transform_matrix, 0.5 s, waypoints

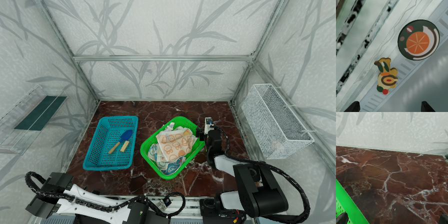R 391 -274 138, 96 -4 -29, -1 -99 11, 92. L -54 34 64, 0 -3 -100, -80 -59 2, 62. Camera -68 -66 820, 64 3 -77, 2 -100 -2
right matrix: 0.291 -0.014 0.957 0.391 0.099 -0.994 -0.045 -0.274 0.952 0.107 -0.288 0.138; gripper: 0.092
left matrix: 0.595 -0.804 -0.005 -0.054 -0.803 -0.595 -0.026 0.034 0.018 0.019 -1.000 0.064; gripper: 0.062

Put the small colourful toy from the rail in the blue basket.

right matrix: 0.290 -0.015 0.957 0.391 0.098 -0.994 -0.045 -0.274 0.952 0.107 -0.287 0.138
left matrix: 0.605 -0.796 0.004 -0.051 -0.796 -0.605 0.005 0.044 -0.002 -0.006 -1.000 0.011
